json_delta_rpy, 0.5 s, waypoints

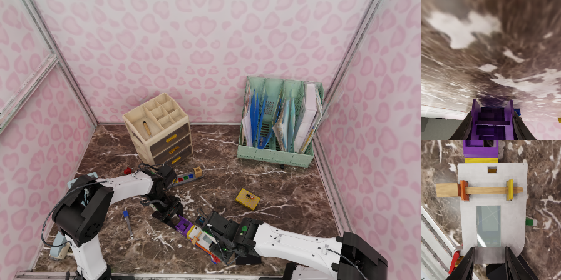R 123 -75 78, 18 27 -95, 83 -56 0, 39. L 213 83 30, -31 -42 -85, 83 -56 -3, 43. Camera -103 -57 912, 63 2 -77, 1 -100 -1

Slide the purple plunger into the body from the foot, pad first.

{"right": {"position": {"x": -10.7, "y": -20.9, "z": -18.3}, "rotation": {"roll": -5.6, "pitch": 2.8, "yaw": -0.4}, "grip": 0.42}, "left": {"position": {"x": -2.3, "y": -16.7, "z": 5.3}, "rotation": {"roll": -1.6, "pitch": -1.4, "yaw": 0.7}, "grip": 0.30}}
